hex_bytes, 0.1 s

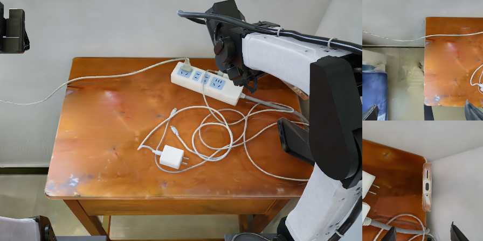R 205 573 515, 56 66 51, 76 -65 1, 56. L -282 386 383, -2 88 47, 100 1 4, 92. Camera 699, 2 84 54, 100 -3 0

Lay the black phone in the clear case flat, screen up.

7FF7F68427FC810807672800800800800800800000
